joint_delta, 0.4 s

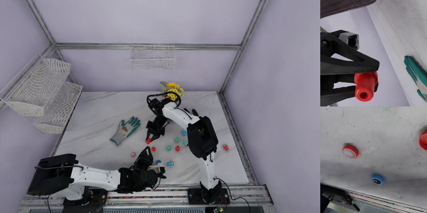R joints 35 117 98 -74 -35 45, 258 -4 119, -36 45 -82, -26 -89 -37, 24. L joints -84 90 39 5 -68 69, 184 8 131, 95 -16 -26, -17 43 -89, 40. Camera -128 -52 866, 64 -1 -77, -1 -100 1

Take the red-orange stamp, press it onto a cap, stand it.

R500500500500500500476 L569535501623546604499
